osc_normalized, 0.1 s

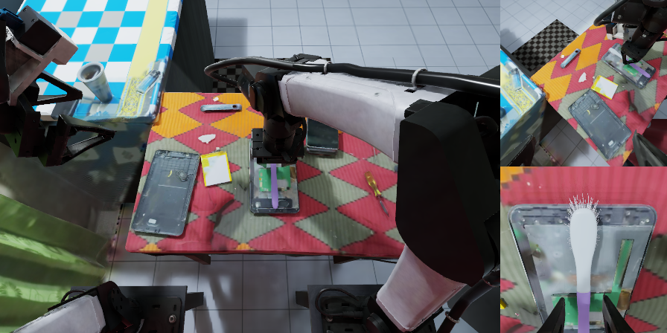R 303 -54 32, -1 -2 -100, 1 -100 2, 33. L 276 228 252, 45 -53 -71, -75 -66 1, 91. Camera 52 -1 552, 42 0 -91, -1 -100 0

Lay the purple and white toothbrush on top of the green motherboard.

[0.003, 0.002, 0.066, 0.019, -0.042, 0.000, 0.21, 0.000, 0.000, 0.000, 0.000, 0.000, 0.000, -1.00]
